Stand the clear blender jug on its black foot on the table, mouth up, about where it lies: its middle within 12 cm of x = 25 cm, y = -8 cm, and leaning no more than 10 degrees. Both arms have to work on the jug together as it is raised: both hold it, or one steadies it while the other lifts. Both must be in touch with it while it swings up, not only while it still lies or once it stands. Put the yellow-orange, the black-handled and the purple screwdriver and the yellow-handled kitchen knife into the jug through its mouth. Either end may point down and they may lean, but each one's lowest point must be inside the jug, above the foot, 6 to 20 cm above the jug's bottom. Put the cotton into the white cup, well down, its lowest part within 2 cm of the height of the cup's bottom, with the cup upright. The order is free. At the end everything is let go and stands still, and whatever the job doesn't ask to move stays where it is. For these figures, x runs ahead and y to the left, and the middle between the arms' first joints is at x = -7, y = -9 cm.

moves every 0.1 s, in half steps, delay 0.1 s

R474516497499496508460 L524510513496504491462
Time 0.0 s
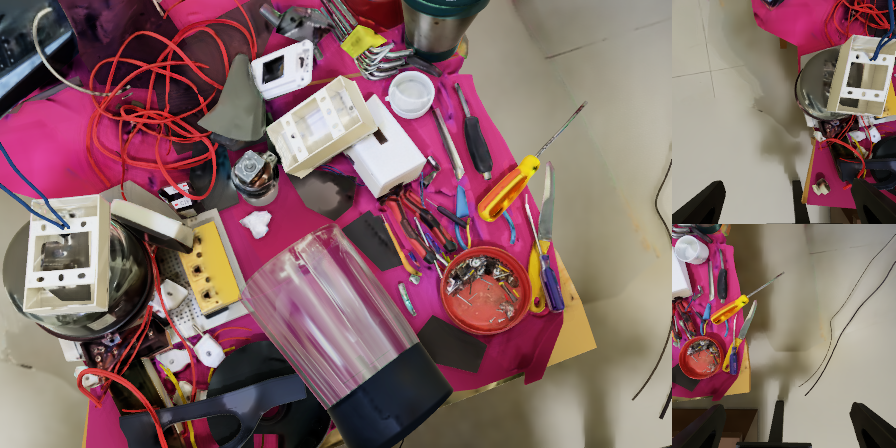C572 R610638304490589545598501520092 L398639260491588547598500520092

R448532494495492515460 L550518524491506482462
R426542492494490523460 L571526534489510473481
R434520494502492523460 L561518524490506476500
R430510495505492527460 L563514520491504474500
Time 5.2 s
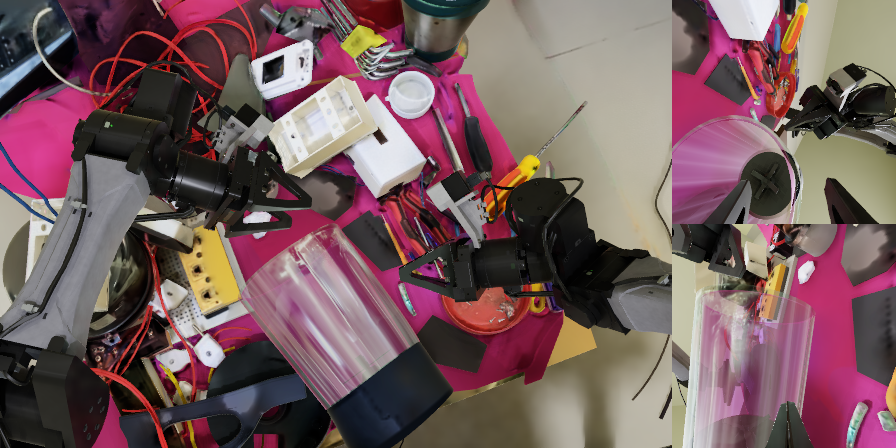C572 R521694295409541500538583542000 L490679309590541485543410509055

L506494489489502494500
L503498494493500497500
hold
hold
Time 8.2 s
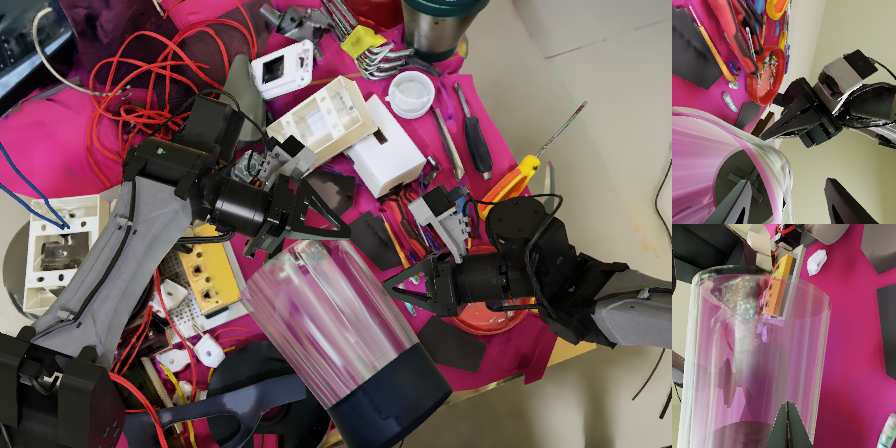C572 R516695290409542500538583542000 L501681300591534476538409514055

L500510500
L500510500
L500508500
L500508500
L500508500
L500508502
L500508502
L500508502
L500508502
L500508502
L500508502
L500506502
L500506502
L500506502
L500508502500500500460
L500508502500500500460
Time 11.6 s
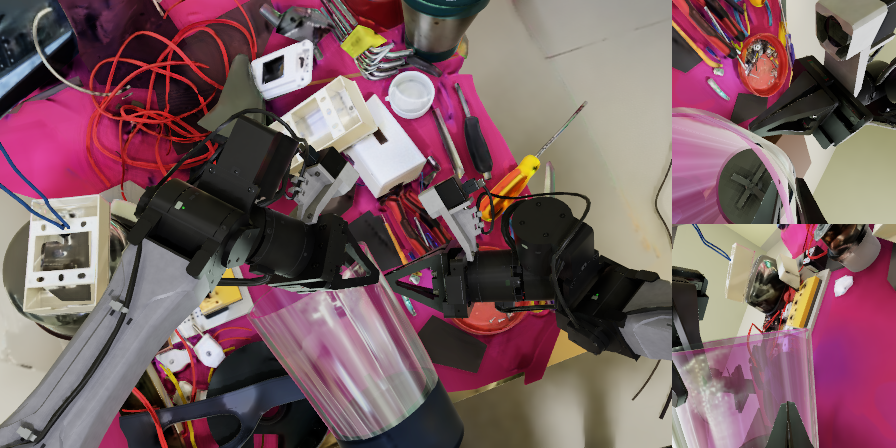C572 R516681287406534504532582548000 L512666283575565488563424484012

R521466443506490511500 L514418492557488509490
R522464447508492512500 L515410497560488507490
R524462446508494514500 L514400503562484504490
R524470448506494511500 L510396512561486499490
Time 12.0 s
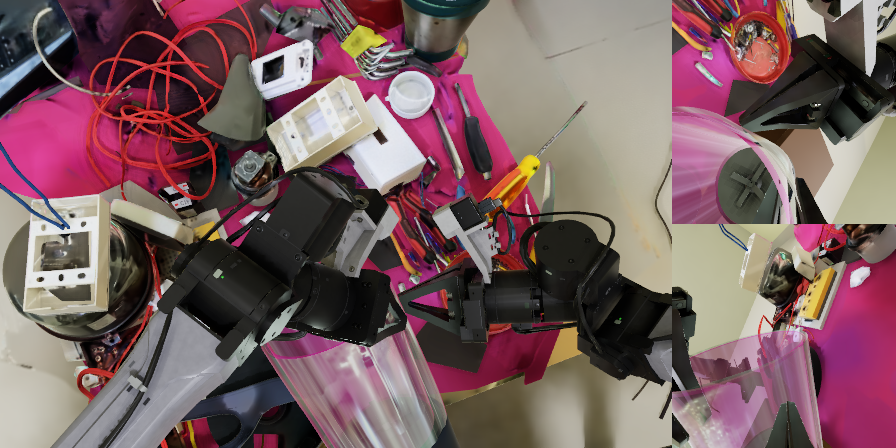C572 R519678281405531503528582551000 L518665272566575494571435473012

R526466448506494511500 L515388505565486500490
R528466448508496512500 L517382505567484500490
R525470454508496512500 L514382511564484496490
R525466452508496512500 L515376509564484494490
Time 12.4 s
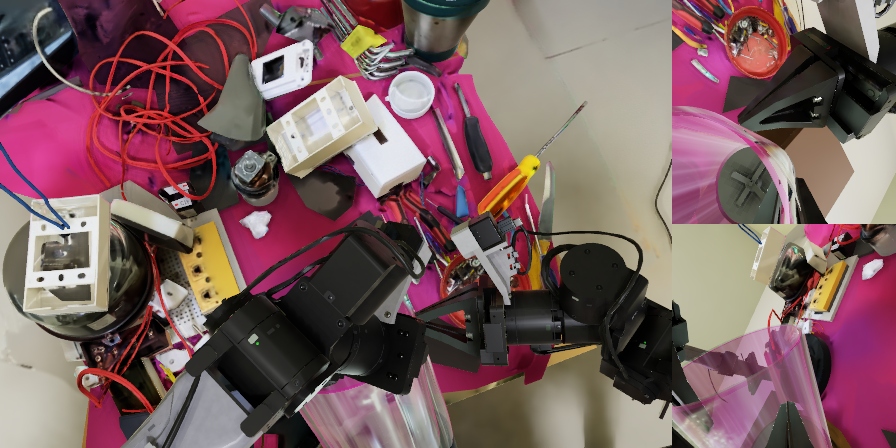C572 R523675275404528502525581553000 L523663263557582504577448462012

R523466455508496512500 L512370514563484491490
R522468457508496512500 L511366518561484489490
R522470459506496509500 L510362520561484487490
R516478470505498507500 L503358539555484480490
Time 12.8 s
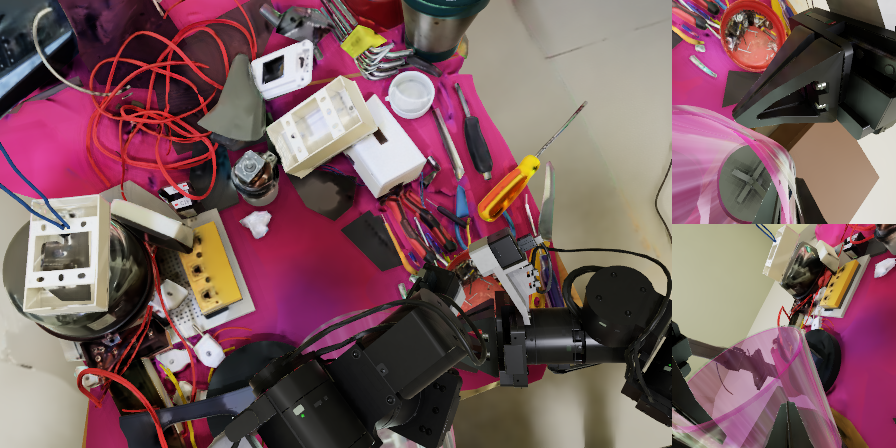C572 R525671270403524501521581555000 L526664256549587511581460457011

R512488478 L500354553552482473490
R509498483 L496352564549484468490
R511504486 L498352567547484466490
R510504488 L498352567549484466490
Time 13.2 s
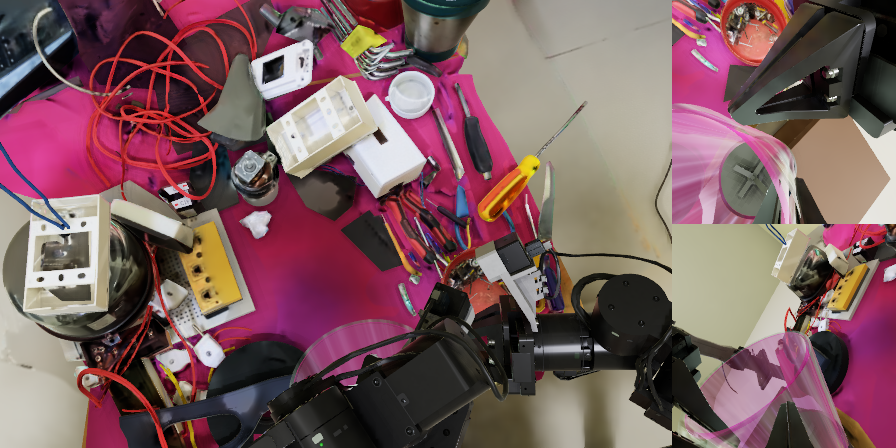C572 R525669269403523501519580557000 L526665254546588512582463456011

R510504488 L498352567549484466490
R508502489 L498352565547486466490
R505500495 L498358563547486468490
L499364561545488468490
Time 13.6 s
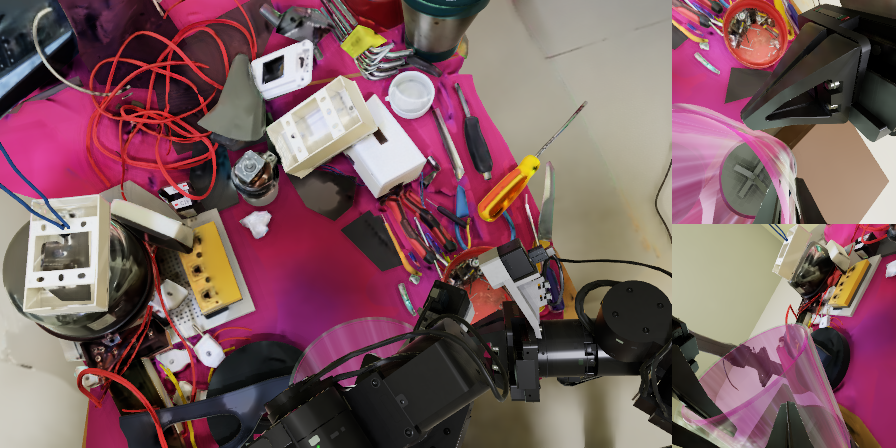C572 R526669267403522500519580557000 L526662255547587515582463457011

R505496497 L505372550548488472490
R508494491502500502500 L511386539547490478490
R510492490 L518398534546492482490
R510496490 L523412527543492486490
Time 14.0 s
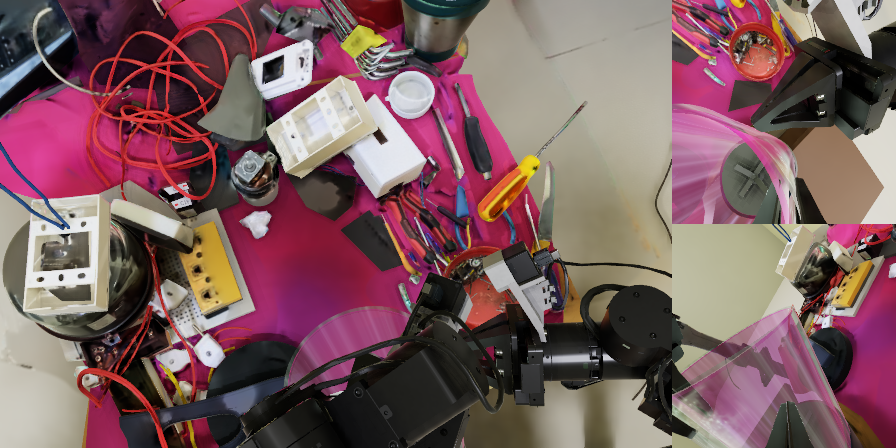C572 R527668266402521500517580557000 L526655256550584521582463456011

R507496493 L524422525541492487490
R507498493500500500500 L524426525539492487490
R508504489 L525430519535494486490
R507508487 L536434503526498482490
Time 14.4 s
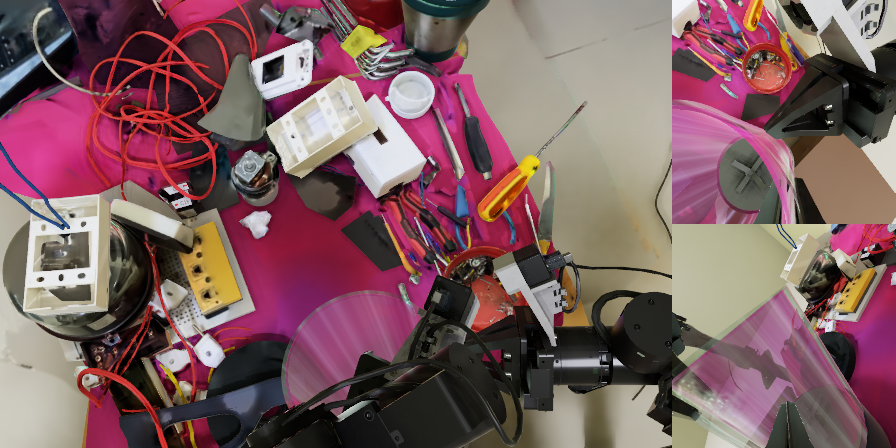C572 R528666265402519502516579559000 L524652259543583535585475454010

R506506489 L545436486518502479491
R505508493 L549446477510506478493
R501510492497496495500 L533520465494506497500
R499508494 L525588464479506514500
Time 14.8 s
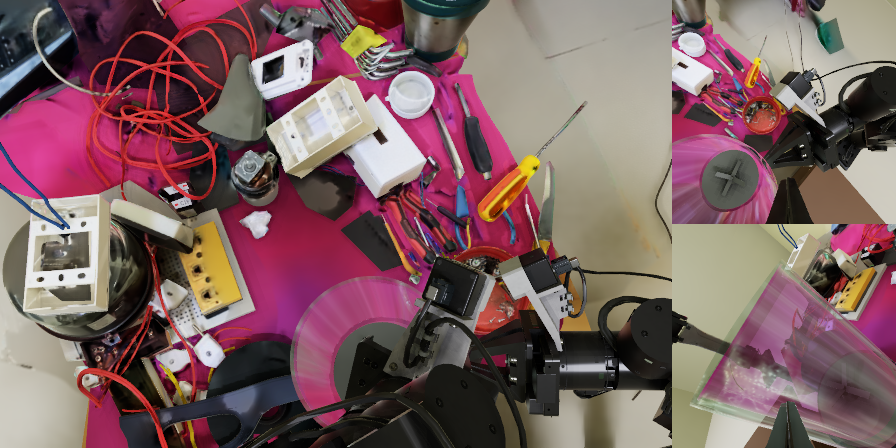C572 R529666265402518502516579559000 L527630262557565550581468450000

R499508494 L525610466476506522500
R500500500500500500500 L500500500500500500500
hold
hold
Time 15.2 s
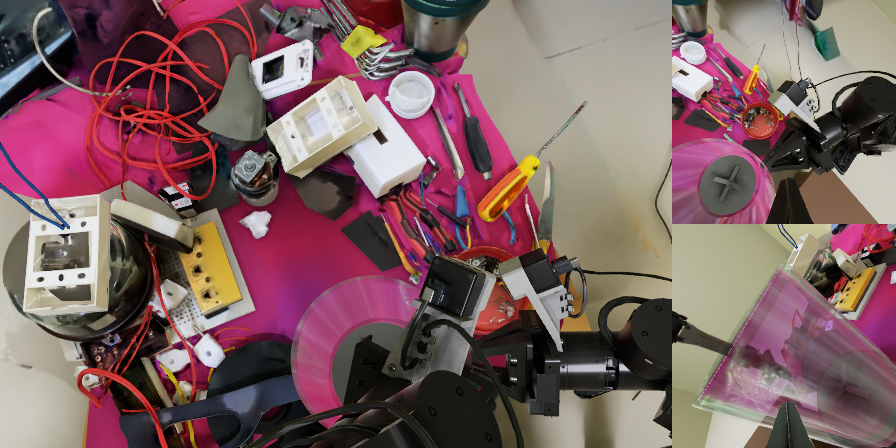C572 R529666265402518502516579559000 L527627263558563552580468450000

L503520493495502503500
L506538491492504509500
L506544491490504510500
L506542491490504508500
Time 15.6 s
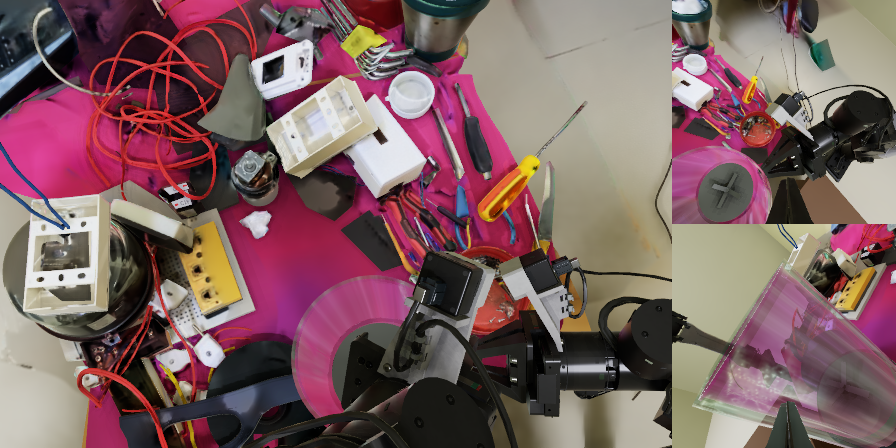C572 R529666265402518502516579559000 L527624263559560554580467450000

L506542491490504508500
L505534493493504507500
L505520493495502505500
L505514495
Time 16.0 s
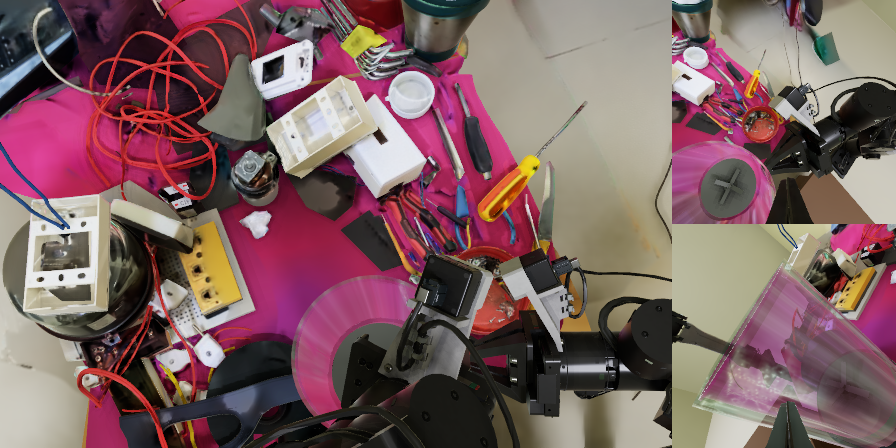C572 R529666265402518502516579559000 L527628263557563552581468451000

L505512497
L502512498
L502510498
L504508499
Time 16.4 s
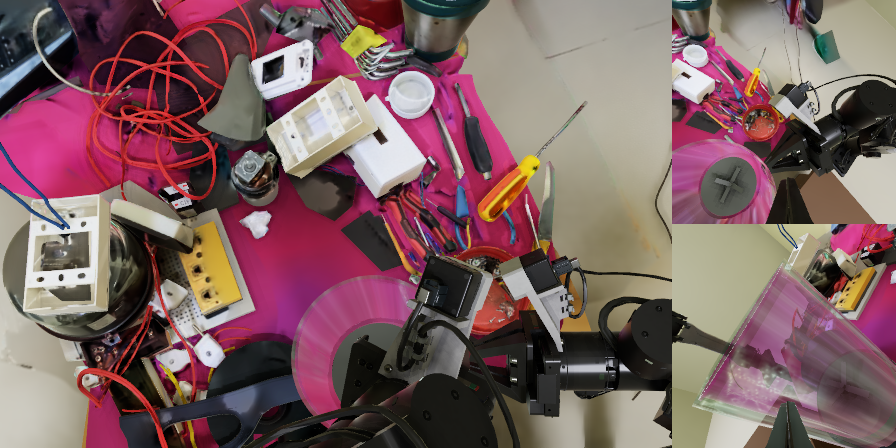C572 R529666265402518502516579559000 L526629263557564552581468451000

L504504501
hold
L502492498
L500488498
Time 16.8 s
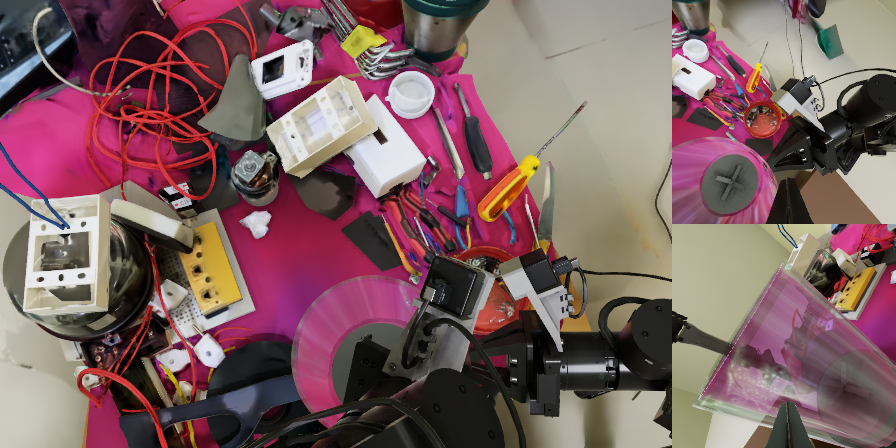C572 R529666265402518502516579559000 L527631263555566551582469451000

L500488498
L500492498
L500494498
L500494498
L500494500
L500494500
L500496500
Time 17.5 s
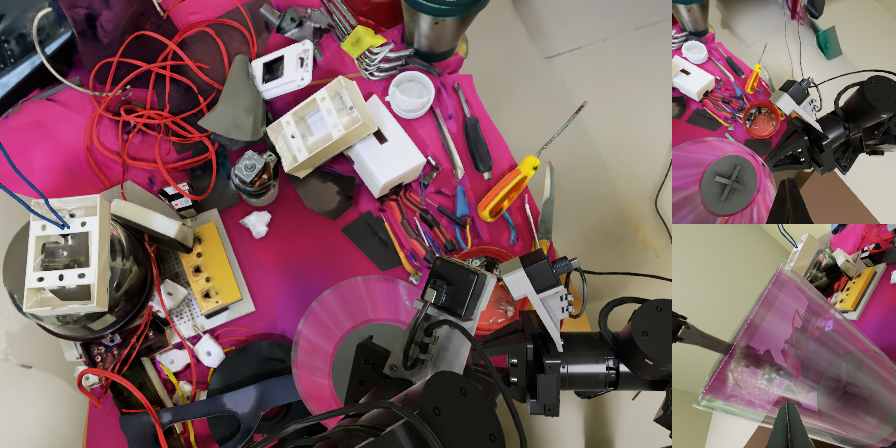C572 R529666265402518502516579559000 L527630263556565551581469451000

hold
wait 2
R500500500 L499506496499506504540
R502500500 L500514490500512508540
R506500499 L501532482501522518540
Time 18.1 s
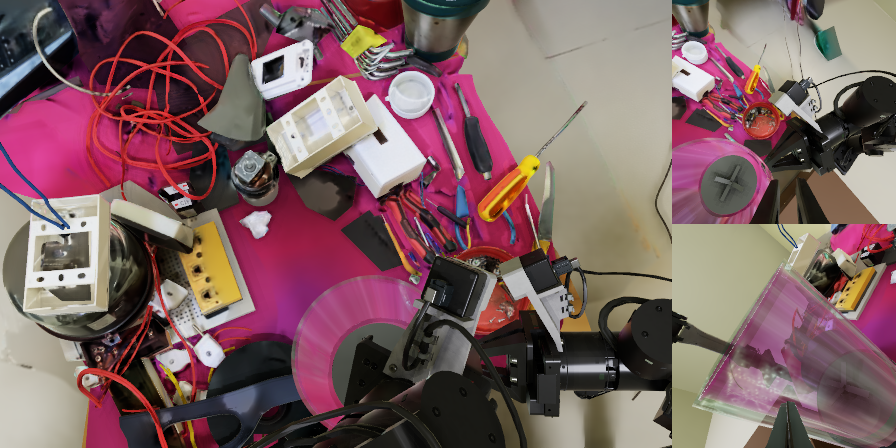C572 R529666265402518502516579559000 L527630262557565551581469450039

R512500500 L501548474502530531516
R518500499 L500564467501536539508
R527500499 L501576464502540543500
R533500498 L501580464502542545500
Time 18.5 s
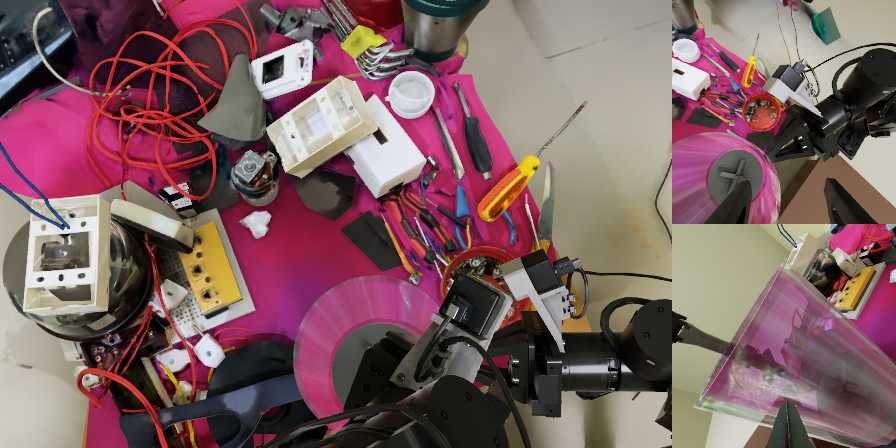C572 R531666265402519503517579558000 L528635259555571544576479439054

R537500497 L498578465501544547500
R527500495 L497562473499534536500
R524502492 L497558475500530535500
R526510493 L494552477500528531500
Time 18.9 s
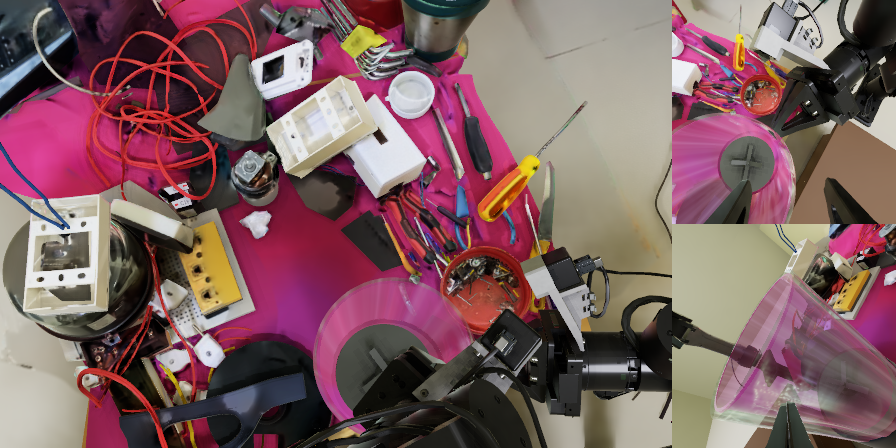C572 R534664265402517503516580558000 L528642255550579537569490428054

R527516495 L496548477501528529500
R525518497499498494500 L495544483499522524500
R521520496499498494500 L495540485500520522500
R521522496499498494500 L494536487498518522500
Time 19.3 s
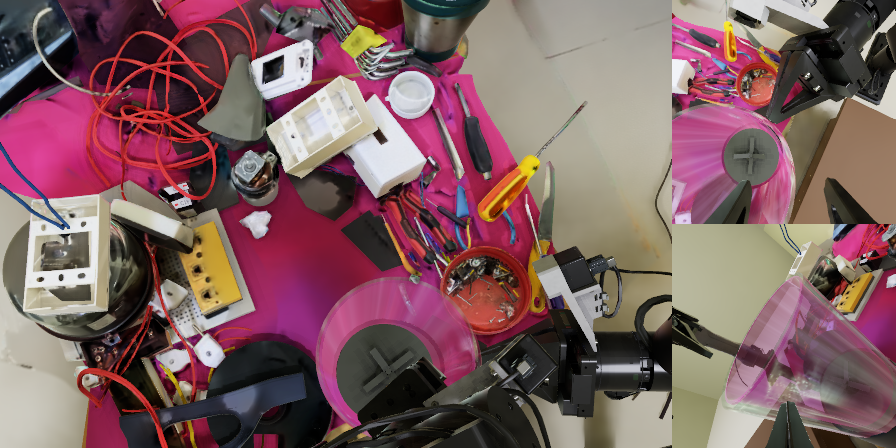C572 R536663265401516503514580559000 L528646252545583532561497421054

R521522496499498494500 L497536485498518520500
R521522496499498494500 L497538485498518520500
R519522497499498494500 L492536486498514520500
R519522497499498494500 L494536487496514520500
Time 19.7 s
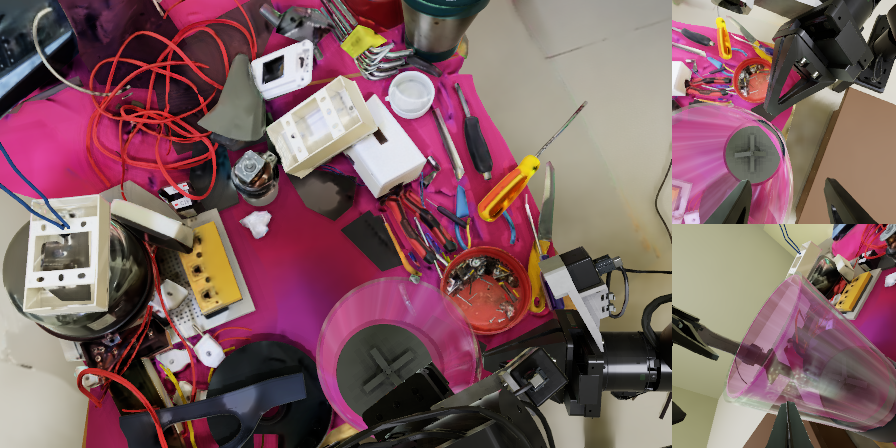C572 R538663264401516503514579559000 L528648250543585530556501417054

R519524497499498494500 L494538489496514520500
R517522495499498494500 L494532491497512516500
R513522496499498494500 L491526492497508514500
R511520496499498494500 L493524493498506512500
